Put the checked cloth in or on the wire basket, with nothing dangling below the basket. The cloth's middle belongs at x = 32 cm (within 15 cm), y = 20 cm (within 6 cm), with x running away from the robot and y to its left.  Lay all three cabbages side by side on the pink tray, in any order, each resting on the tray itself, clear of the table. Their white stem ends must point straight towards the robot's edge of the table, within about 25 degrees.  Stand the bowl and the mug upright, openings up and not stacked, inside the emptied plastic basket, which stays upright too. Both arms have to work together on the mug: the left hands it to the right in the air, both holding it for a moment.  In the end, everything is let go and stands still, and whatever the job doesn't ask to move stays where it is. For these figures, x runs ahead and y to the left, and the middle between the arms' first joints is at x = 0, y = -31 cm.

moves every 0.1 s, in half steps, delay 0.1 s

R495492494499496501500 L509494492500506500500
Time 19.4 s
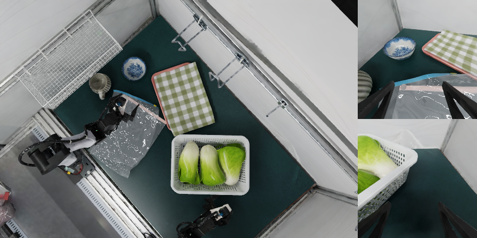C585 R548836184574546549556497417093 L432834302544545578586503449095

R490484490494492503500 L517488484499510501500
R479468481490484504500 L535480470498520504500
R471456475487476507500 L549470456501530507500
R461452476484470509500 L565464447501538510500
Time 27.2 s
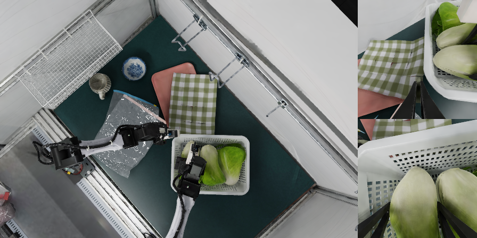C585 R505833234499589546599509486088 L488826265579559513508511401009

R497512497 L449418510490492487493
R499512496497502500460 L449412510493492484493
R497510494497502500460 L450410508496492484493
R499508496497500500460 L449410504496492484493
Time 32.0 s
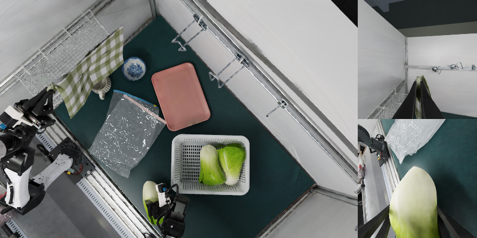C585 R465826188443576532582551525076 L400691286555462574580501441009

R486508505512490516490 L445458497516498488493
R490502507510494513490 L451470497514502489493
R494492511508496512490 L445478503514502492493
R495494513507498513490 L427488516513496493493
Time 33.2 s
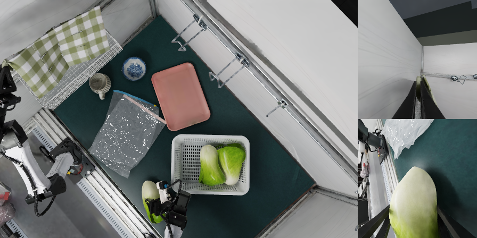C585 R463836187436572526577560523076 L372687299543450576587499450009

R497488508504498507490 L480498497504496496493
R497492508503498509490 L477498499503496494493
R497494506501496507490 L476500501502494496493
R497496506501496507490 L474502502502494496493
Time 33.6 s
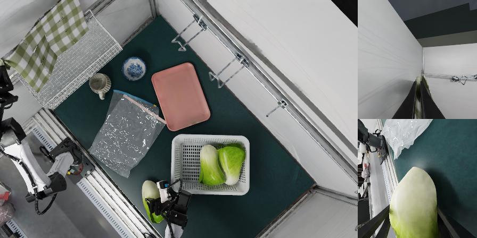C585 R463836187435572525576561522076 L370687300543449575587500451009

R496498504501496507490 L479502501502496496493
R496496501503496506490 L484502498502496496493
R496496501504496504490 L489502497
R496496501504496504490 L492500494
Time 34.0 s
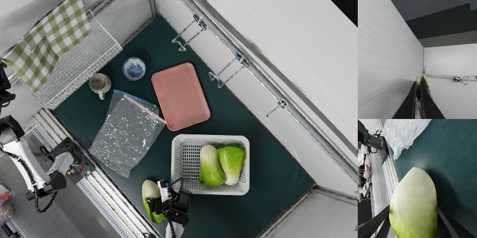C585 R463837188434571524575563521076 L368687301542448575587501451009

R496496501503496503490 L492500494502496496493
R496496501503496503490 L492502494500496494493
R496496501 L490502495499496496493
R497496500 L492500494499496496493
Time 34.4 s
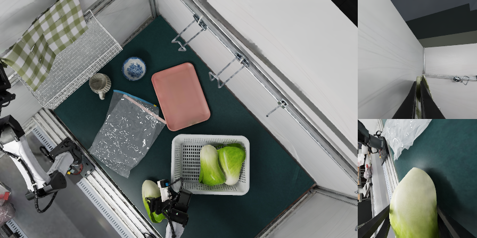C585 R463837188434571525575563521076 L368687301542448575587500451009

R497496500 L495496491
R497496500 L497496491
R497496500 L496498496
R497496500 L494500503
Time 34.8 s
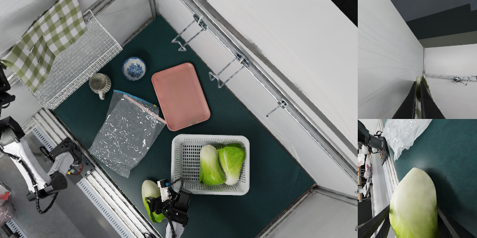C585 R463837188434571525575563521076 L368687300541448575588500452009

R497494500 L494502505
R497494500 L496502507
R497496500 L497502506
R499496501 L498502504
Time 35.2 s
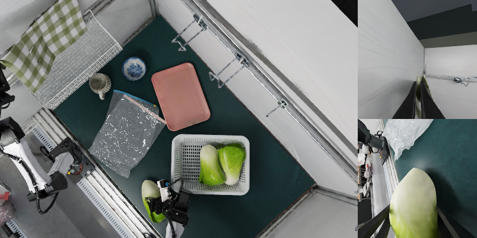C585 R463837188433570525574563522076 L367687300540448575588499452009

R499496501
R500496500
hold
hold
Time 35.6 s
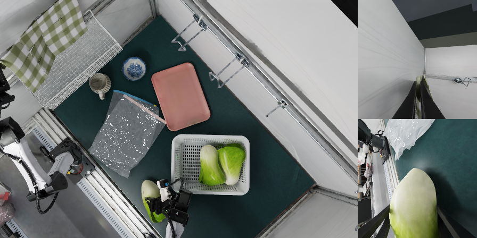C585 R463837188433570524574563523076 L367687300540448575588499452009

hold
hold
hold
hold
R500500500500500500519 L501498499501506501493
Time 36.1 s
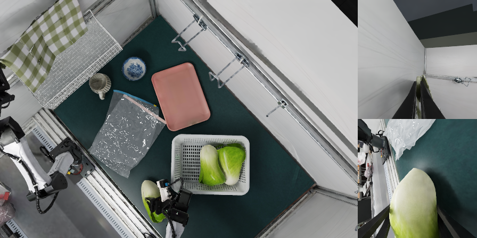C585 R463836188433570524574563524076 L367687300540448576588498452009

R500500500500500500519 L503496500501512501493
R500500500500500500517 L504494499501518501493
L509492495501524501493
L515488486503528503493
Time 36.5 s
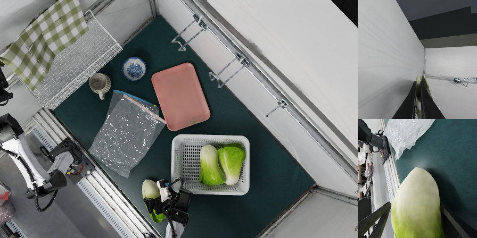C585 R463837188433570524574563524093 L365687302542448574586497449009

L520482481504530504493
R503496500 L522500477505528506493
R507494499 L523518475507526507493
R513484496 L522548474507520507493
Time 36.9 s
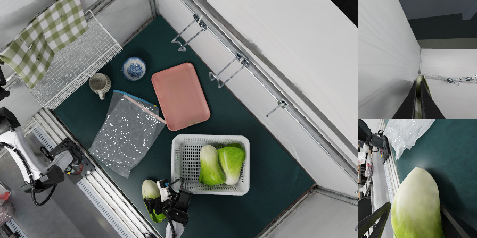C585 R463837188433570524574563524093 L365688303549447569580495440009

R520474495 L518570481505514506493
R521472496 L516564479505508506493
R531458492 L518558472510504507493
R539446486 L518558469511500509493
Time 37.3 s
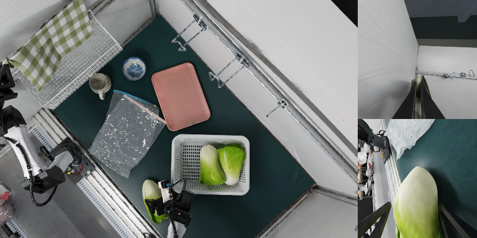C585 R465834187432570523574564523093 L365701304552447567576493435009

R536448486 L518548472511500509493
R537442481504502496500 L512554478510494507493
R539440477504504493500 L506560483510490507493
R536446486507504490500 L505548487508490506493
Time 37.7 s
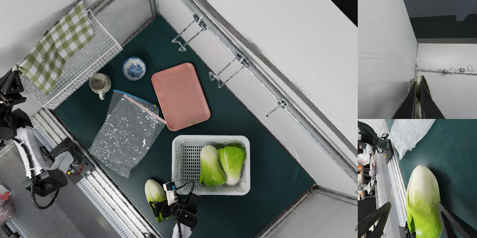C585 R471828185432570524574564521093 L366711302552446566576495436009

R543442493512506483500 L500546492508488506493
R550442497513510476500 L496552496508484506493
R565438505514514471495 L494560500505484506493
R573434514515518464495 L496552501505484506493
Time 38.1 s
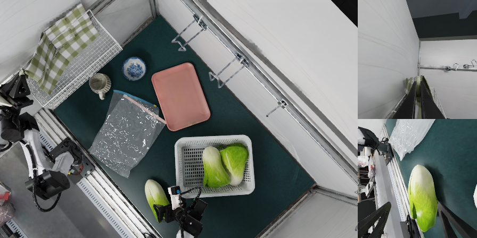C585 R477820184438573529578559519092 L365722302548446569580496441009

R578440525512516464500 L499522496507488504493
R582448532510516464500 L503504492508492506493
R571460529507512472500 L506492489507496507493
R574472538505512473500 L506494492504498504539
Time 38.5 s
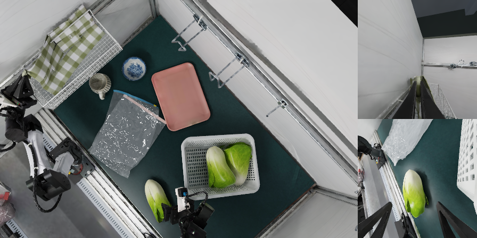C585 R487811187452580537588545517089 L364727303544446571584497445009

R576482546504510475500 L507496493503500503539
R578484550505510473500 L507496493503500503529
R584486561509510472500 L504498496
R587488566512512469500 L504500499
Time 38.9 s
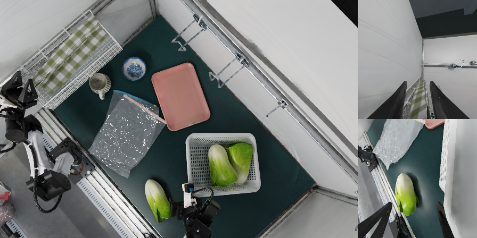C585 R495809193460584537592537515088 L364727302545445571584499446046

R586490568514512471500
R590492572514512468500
R592492578515510467500
R588492576514510468500
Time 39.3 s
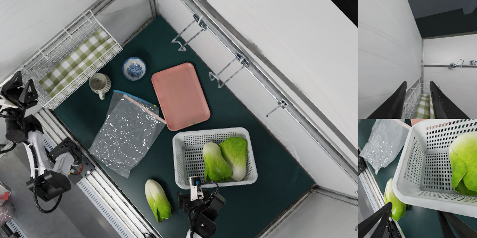C585 R504809201470587539595527513088 L364727302545445570584499446047

R589496583515510467500 L497498494499496501500
R591500588517510465500 L496496490496492501500
R585498582517508468500 L496496487496490501500
R582504585515508469500 L491498481491482503500
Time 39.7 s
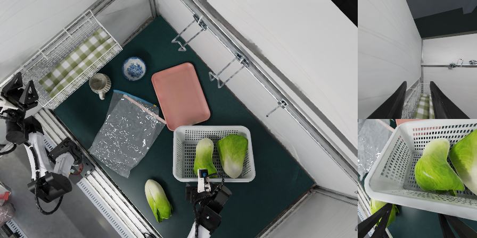C585 R514810209481589541598517510088 L366725300545445570585501447047

R579506587514508471500 L478502480486472502500
R571508581514508474500 L471504478483466502500
R563510576515508478500 L471504481482466501500
R543504558513506482500 L492512488480478505500
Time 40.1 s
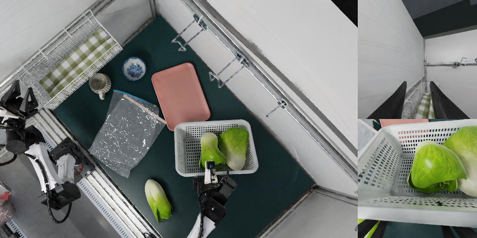C585 R523813217490590542599508507088 L366723293538447576590504457047

R534494548515504486500 L513516488480488508500
R526488542516504488500 L540518484484502512500
R523486539514504489500 L563518476488514519500
R523486539514502489500 L576518473492522524500
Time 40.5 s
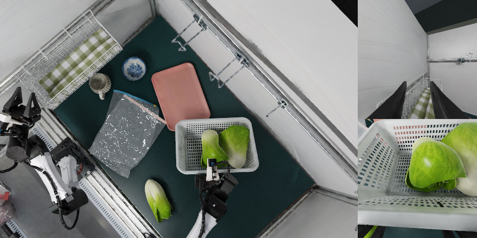C585 R525815218492591541600506507088 L369725289535454581593505463047

R523486539514502489500 L582522470494526525500
R522488535513502490500 L585524464495528527500
R519492529512502492500 L579524464496528525500
R514494520509502495500 L576530464495528527500
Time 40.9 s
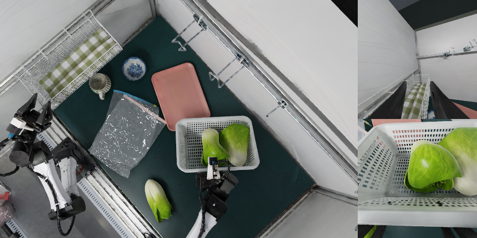C585 R526814221494590544600503506088 L382728283551460576586514450047

R510496513506502495500 L575536466496530528500
R504498507 L568534467496528525500
L565536464498530527500
L566542462498530527500
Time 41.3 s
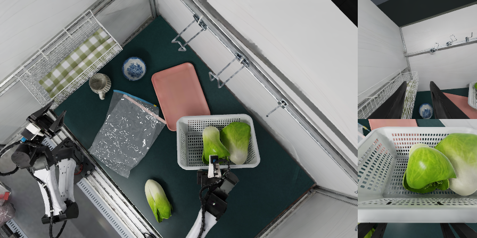C585 R528813224497588547600501505088 L393733278566467567575523438047

R499502496 L558538465498528524500
R497502494 L559542461499530525511
R497502494 L558546462498530527511
R497502494 L552542465499526525506
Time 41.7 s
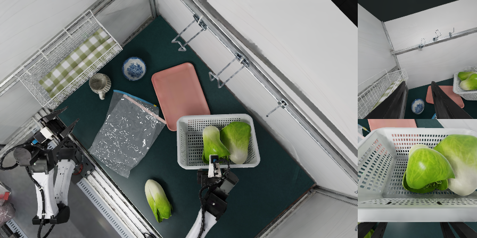C585 R528813224498588548600500505088 L403739273579476556561529426054

R497504494 L551544461499528525500
R497502494 L549546459501528527500
R497502494 L542536463502524523500
R497502494 L542540463502524523509
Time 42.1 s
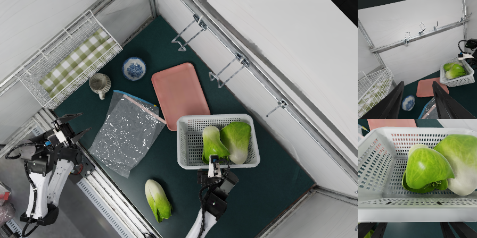C585 R528813224498588548600500505088 L412748267590489542543533416057

R497502494 L542544463502524526509
R496502496 L538538470502522523506
R496500496 L538542470501522524500
R497498497 L539548469499522525500
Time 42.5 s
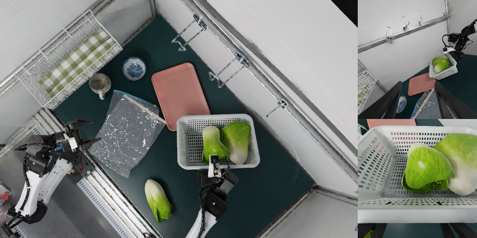C585 R528814224498588547600500505088 L419756261596500527526537411065

R497498497 L535540470499520523500
R497498497 L536540466501522524509
R497498497 L538542467502522526509
R497498497 L534534468502520523505
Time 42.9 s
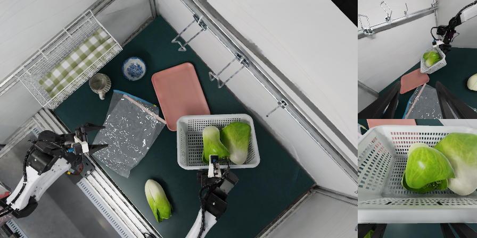C585 R528814224498588547600500505088 L426765255598513514509537407071

R497498497 L536538466504522524500
R497498497 L537538463504522524500
R497498497 L534530463505520520500
R497498497 L534532463504520521510
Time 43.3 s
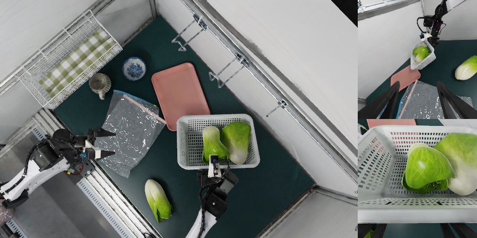C585 R528814224498588547600500505088 L432774248596528500490536407074

R497498497 L535532461505520523510
R497498500 L535526464505518520506
L537530460506518521500
L537532457506518521500
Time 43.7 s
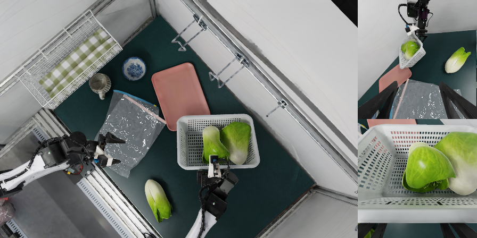C585 R528814223498588547600500505088 L438783240590542488473533410083

L534522460507518519500
L535526461505518520511
L537526457505518520511
L534522457505518517506
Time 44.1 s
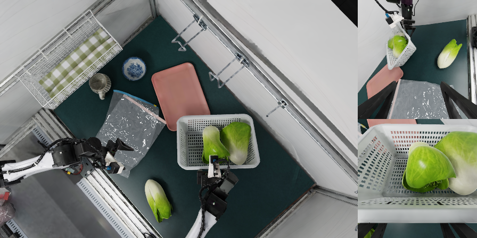C585 R528814223497588547600500505088 L443792232581556479458529414090

L533524453504520519500
L534524452505520520500
L534522454504518519500
L535528450502518520500
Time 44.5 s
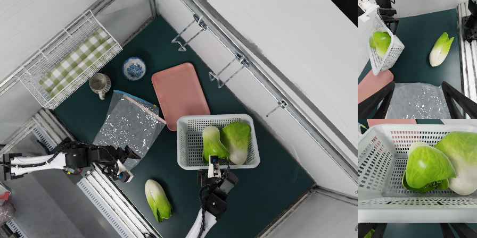C585 R528814223497588547600500505088 L448800224569567472444524421093

L533530447502520523500
L534526449501518521500
L531528446501518521500
L531532443501520521500
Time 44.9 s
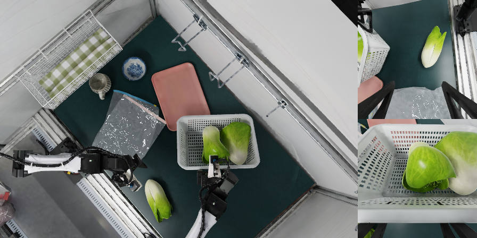C585 R528814223497588547600500505088 L452808215555577467433517428093

L531530443501518521500
L529530446499518520500
L524522453499514517500
L520516460497512514500
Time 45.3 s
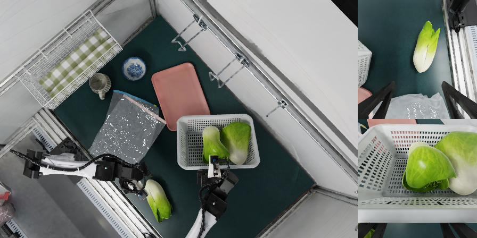C585 R528814223497588547600500505088 L456815207541584464424509435093

L519512465497510511500
L516510471498508510500
L513504476496506507500
L512502481497506506500
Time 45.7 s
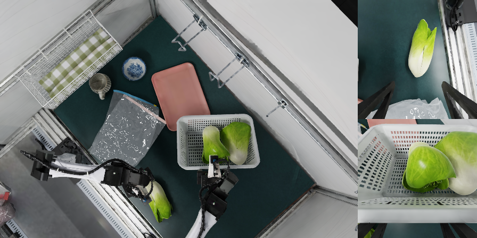C585 R528814223497588547600500505088 L458818202533587463421505439093

L512500481496506504500
L513500479497506506500
L513502476496506507500
L513504476496506507500
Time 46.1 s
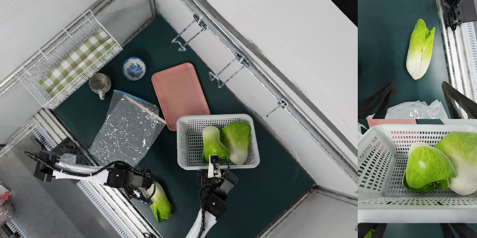C585 R528814223497588547600500505088 L459820200530588463419503441093

L510502482496504504500
L508500485494504503500
L509496489
L509494489
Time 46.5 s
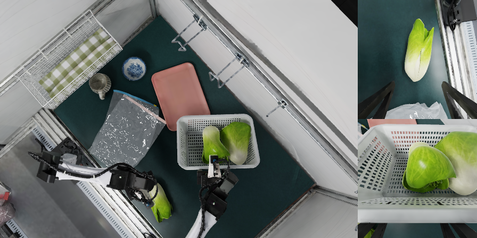C585 R528814223497588547600501505088 L459821199528589463418501443093

L507494490
L507494490
L507494490
L503496492
L500496494
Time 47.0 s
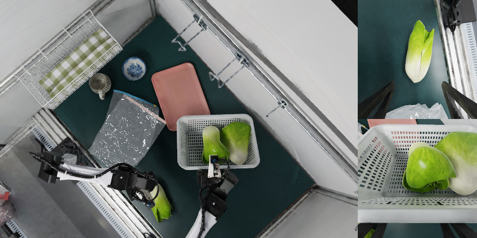C585 R528814223497588547600501505088 L460820198527588462418501443093

L499498496
hold
hold
hold
